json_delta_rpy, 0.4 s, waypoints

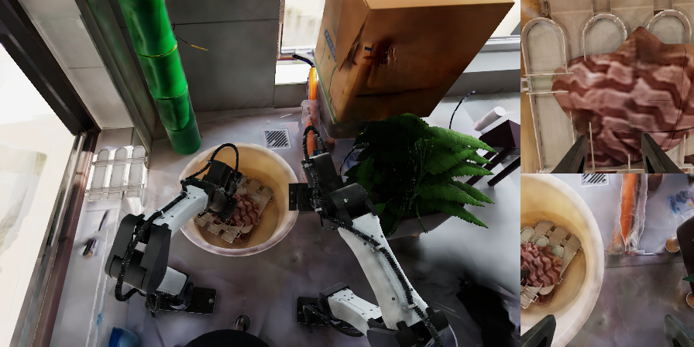R 248 -128 263, 55 6 -83, 11 -99 0, 94. L 282 123 65, 28 -17 -94, -45 -89 2, 46. Camera -149 -14 961, 54 4 -84, 9 -100 1

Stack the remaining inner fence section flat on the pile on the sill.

{"right": {"position": {"x": 0.2, "y": 0.2, "z": -0.3}, "rotation": {"roll": 0.1, "pitch": 0.0, "yaw": 0.0}}, "left": {"position": {"x": 1.2, "y": 1.7, "z": -29.8}, "rotation": {"roll": 0.6, "pitch": -0.4, "yaw": 0.7}, "grip": 0.48}}
